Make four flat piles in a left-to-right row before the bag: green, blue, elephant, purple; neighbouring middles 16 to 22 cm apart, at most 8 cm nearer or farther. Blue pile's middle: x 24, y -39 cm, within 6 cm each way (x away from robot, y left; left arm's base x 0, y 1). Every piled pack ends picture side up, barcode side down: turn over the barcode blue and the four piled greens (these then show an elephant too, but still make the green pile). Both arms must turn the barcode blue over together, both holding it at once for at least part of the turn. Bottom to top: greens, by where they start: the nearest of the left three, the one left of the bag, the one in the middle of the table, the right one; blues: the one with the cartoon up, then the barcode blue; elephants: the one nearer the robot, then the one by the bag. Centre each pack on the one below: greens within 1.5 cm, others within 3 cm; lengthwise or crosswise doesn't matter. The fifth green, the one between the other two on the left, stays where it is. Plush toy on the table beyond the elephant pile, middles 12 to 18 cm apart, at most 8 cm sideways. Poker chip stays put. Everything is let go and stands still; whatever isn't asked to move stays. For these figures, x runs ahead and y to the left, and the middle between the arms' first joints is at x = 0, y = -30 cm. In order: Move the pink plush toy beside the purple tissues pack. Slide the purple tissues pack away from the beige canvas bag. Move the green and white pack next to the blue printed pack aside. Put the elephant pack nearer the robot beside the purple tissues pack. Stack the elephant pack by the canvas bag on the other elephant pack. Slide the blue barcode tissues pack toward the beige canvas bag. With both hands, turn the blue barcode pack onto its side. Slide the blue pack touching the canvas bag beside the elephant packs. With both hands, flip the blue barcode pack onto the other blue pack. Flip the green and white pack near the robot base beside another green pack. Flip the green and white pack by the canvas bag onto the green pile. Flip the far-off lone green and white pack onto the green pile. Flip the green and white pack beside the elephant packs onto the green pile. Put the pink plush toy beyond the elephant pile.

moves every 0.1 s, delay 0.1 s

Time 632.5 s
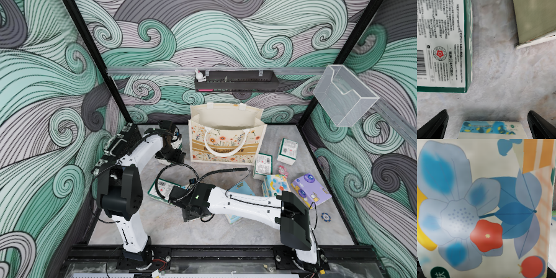C550 R491687302495598519596500529083 L456684359506598519595500470093

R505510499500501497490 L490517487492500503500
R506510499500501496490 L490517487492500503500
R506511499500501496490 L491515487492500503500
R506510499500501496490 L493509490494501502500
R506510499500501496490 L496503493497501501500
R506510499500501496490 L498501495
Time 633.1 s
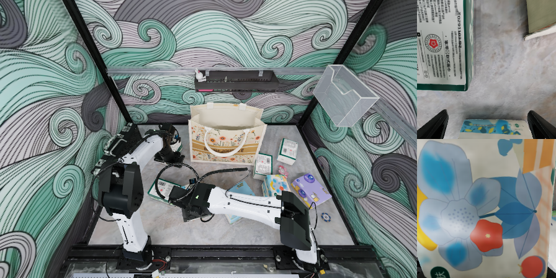C550 R491687302494598519596500528083 L454687357504599513595500470093

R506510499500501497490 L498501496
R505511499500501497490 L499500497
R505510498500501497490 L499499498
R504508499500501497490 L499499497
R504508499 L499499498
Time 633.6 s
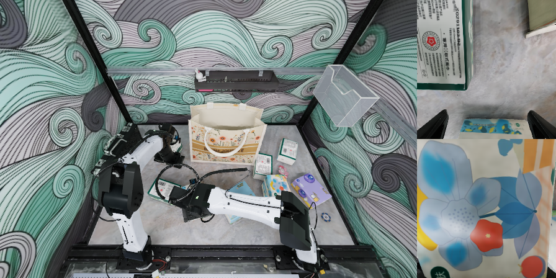C550 R491688302496598519596499528083 L454688356504599513595500470093

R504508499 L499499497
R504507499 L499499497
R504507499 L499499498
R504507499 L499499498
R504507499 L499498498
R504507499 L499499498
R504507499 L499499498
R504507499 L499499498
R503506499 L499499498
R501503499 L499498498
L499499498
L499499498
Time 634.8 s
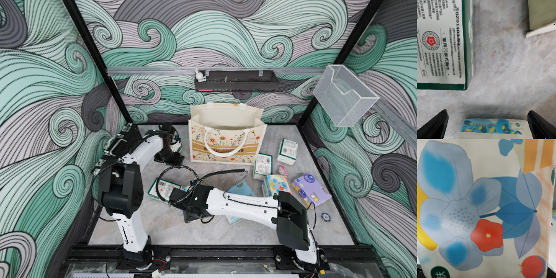C550 R492690302498598519596497528083 L454688356504599513595500470093

L499499498
L499499498
R499502501 L492484509
R499506501 L485469521499501500500
R500513500 L475472543500502500500
R501518500 L468485555500504500500
R500520500 L473513540497504500500
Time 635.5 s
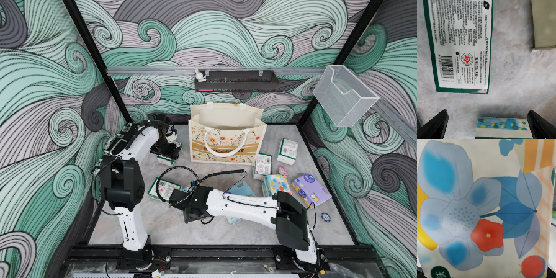C550 R492693302498598519596497528083 L446679370503599517595502470093

R499520500 L482531524495505500500
R498518500 L496526506495505500500
R497517501 L503512505499504499500
R496512501 L506500506502503499500
R497507501 L506497506502502499500
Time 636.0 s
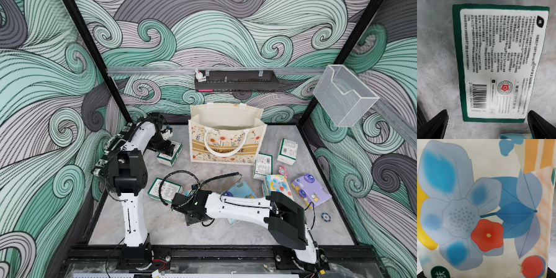C550 R493700302498598520596497527082 L439689374503599510595501468093

R498505500499500501514 L506497505
R500504499499500500513 L506497505
R501504499499500500512 L506497505
R502504498 L506497505
R503504498 L506497505
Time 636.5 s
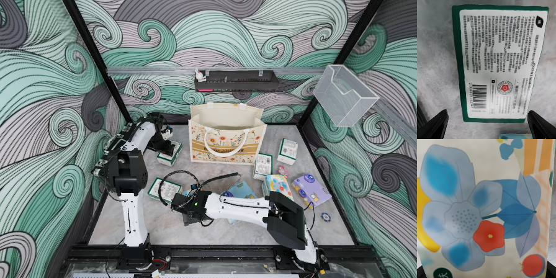C550 R492701302496598520596498527094 L439689374503599510595501468093

R502503498 L505497505
R502502498 L505499504
R502502498 L504501502
R502502498 L503501502
R502502498 L503501502
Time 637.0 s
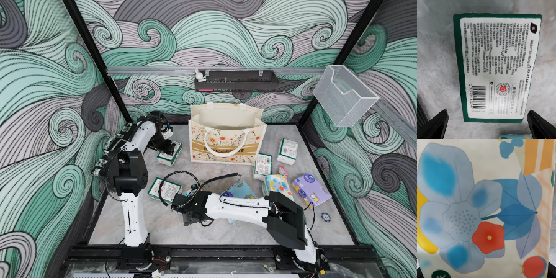C550 R492701302496598520596498527094 L440688375503599511594501467093

R503492496 L503501501
R503482494 L503502501
R504463491 L503502501
R502445489 L503502500
R501442490 L503502500
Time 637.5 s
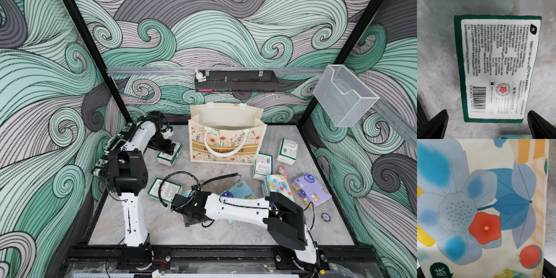C550 R493697300500598519596495527094 L440687376503599512594501467093

R503447492 L503502501
R505462494 L503502501
R505475496 L503502500
R504483497 L503502500
R502484498 L503502500
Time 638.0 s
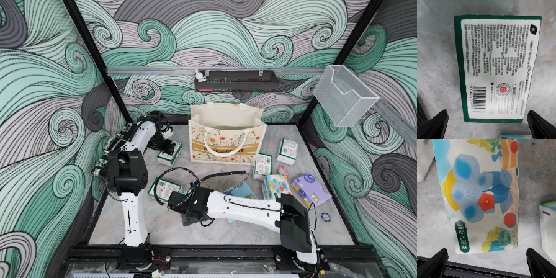C550 R493688299499598519596495527094 L440687376503599512594501467093

R500483499 L503502501
R499483499 L503502500
R499483499 L502502500
R499483499500500503500 L502502501
R498483499500500503500 L502502501
R498483499500500503500 L502502501
R498483499500500503500 L502502500
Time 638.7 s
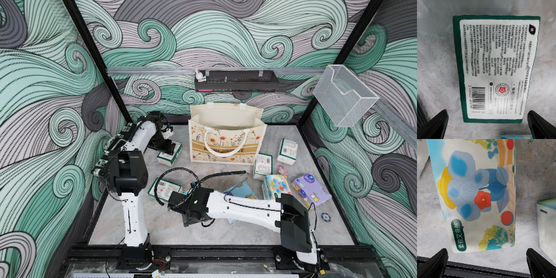C550 R494688298500598519596495527094 L440688376503599511594501467093

R498484499500500503500 L502502501
R498485499500500503500 L502501501
R497485499501500504500 L501501501
R497485500501500504500
R497485500501499504500
R497485500501499504500
R497485500501499504500
R497485500501499504500
R497485500501499504500
R497485500500499504500
R498487500500500503500
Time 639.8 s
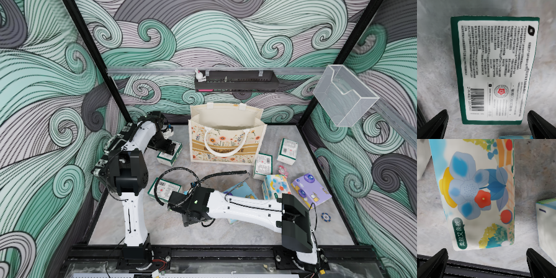C550 R494686298499598519596496527094 L440688376504599511594500467093

R498492500
R499496500
R500497499
R500497499
R495497501500500503500 L501502499
R491496502501500507500 L502504498
R479491506504500517500 L503507495
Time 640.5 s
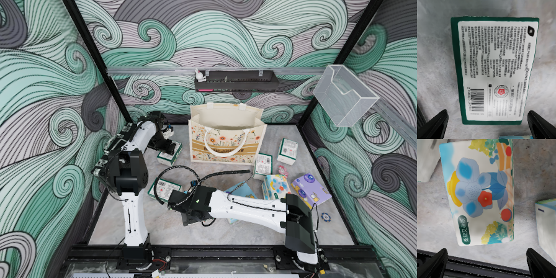C550 R492684299496598520596498527094 L440688376504599512594501467093

R470488509506500525500 L504510492
R460477513509500536500 L504510491
R450467518511500545500 L503504493
R450448523513499555500 L502503498503499500500
R450431526514498562500 L501505499503498500500
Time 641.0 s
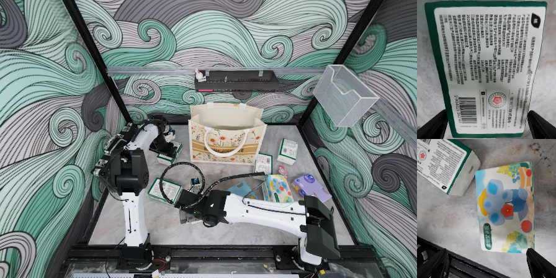C550 R484679301461587529591531529094 L442694374504599509594500466093

R465411529516495566500 L501510500503498500500
R477395532519493569500 L501514502503498500500
R501386528526489566500 L501515502
R520380523532486564500 L502516502
R541385513539483555500 L501512501
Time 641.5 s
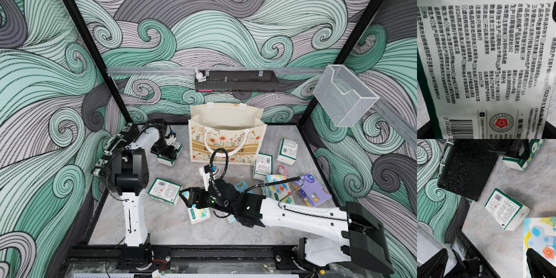C550 R483652313414534539549577541094 L442699375504599512594501465093

R556391504546482548500 L500510499
R565411491552481535500 L500508497499498500460
R569429481556481525500 L500507495498498500460
R565455474556482511500 L500507494498498500460
R560474470556483501500 L499507494498498500460
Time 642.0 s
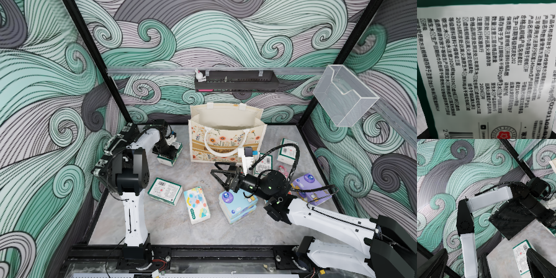C550 R510625321408477531513558580094 L442700376504599514594501465081

R551494469550484493500 L499506494498498500460
R543508470545485487500 L499506494498498500490
R531517473536487485500 L499490494498498500490
R523521477529488484500 L500474494498498500490
R508518480521490487500 L500453494
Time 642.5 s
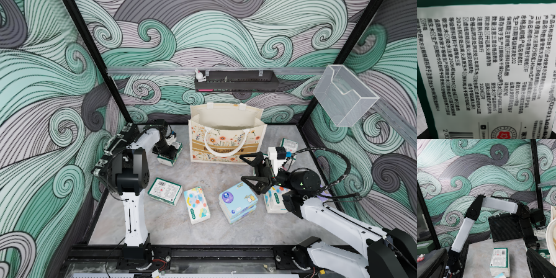C550 R528623317403477510507513599094 L442699376504599512594501465081

R497515485514492490500 L500437495
R492512490508494494500 L503440482504498496490
R491509495504496496500 L505448467506498493490
R494506498503497497500 L511454445512499488490
R496504500502498498500 L514451440520499484490
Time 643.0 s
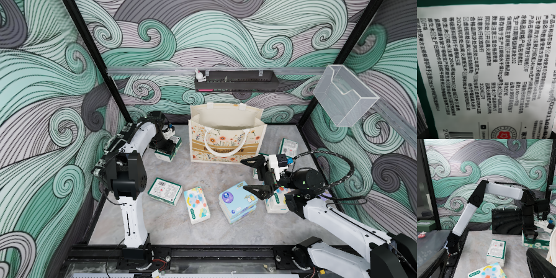C550 R527625313401483503502502600094 L444683368508599515593497465081

R498502501 L523446437529501478490
R498501500 L528441441536502473490
L537439444540506467490
L544438444541510463490
L554438447540517459490
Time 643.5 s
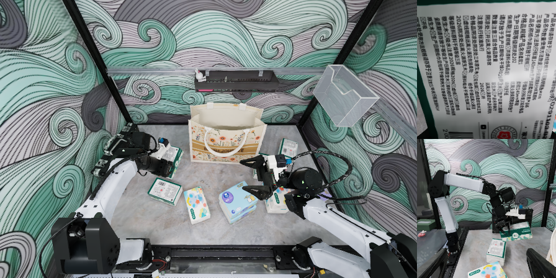C550 R527626313401483503502502600094 L455666337537581546589484457081

L560437448539522457490
L566440453537528457490
R499502501 L570442454536533458490
L573444463534536462490
L572444469534537465490
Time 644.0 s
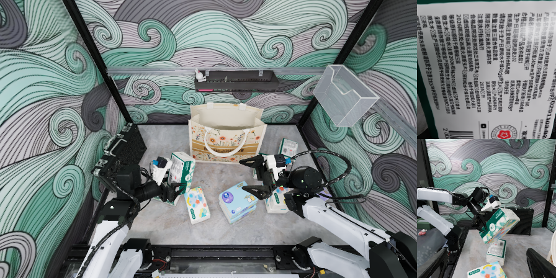C550 R526626313401484501501501600094 L480651317581530550558471424081

L565445479533534470490
L560446482534531472490
L556450486533529475490
L552453487532527477490
L544457489529521479490
